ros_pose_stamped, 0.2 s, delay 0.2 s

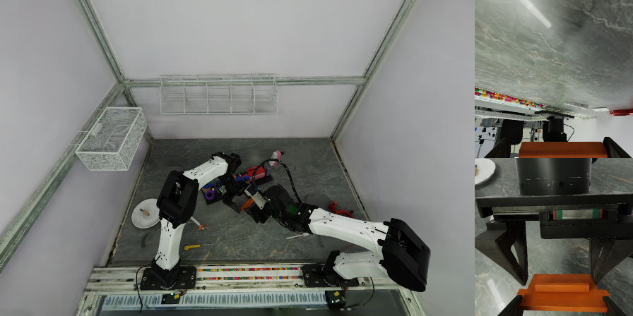R 241 -13 137, 48 61 -63, 77 -64 -3, 65. L 259 17 99, -43 -48 -77, 77 -64 -2, 77. Camera -114 58 871, 64 -2 -77, -2 -100 1
right_pose: {position: {x: 0.2410, y: -0.0135, z: 0.1369}, orientation: {x: -0.820, y: -0.378, z: -0.383, w: 0.195}}
right_gripper: {position: 0.0648}
left_pose: {position: {x: 0.2593, y: 0.0172, z: 0.0993}, orientation: {x: 0.851, y: 0.401, z: -0.313, w: 0.133}}
left_gripper: {position: 0.0774}

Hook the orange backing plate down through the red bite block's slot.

right_pose: {position: {x: 0.2395, y: -0.0135, z: 0.1351}, orientation: {x: -0.820, y: -0.380, z: -0.381, w: 0.194}}
right_gripper: {position: 0.0544}
left_pose: {position: {x: 0.2648, y: 0.0303, z: 0.1214}, orientation: {x: 0.851, y: 0.400, z: -0.316, w: 0.125}}
left_gripper: {position: 0.0777}
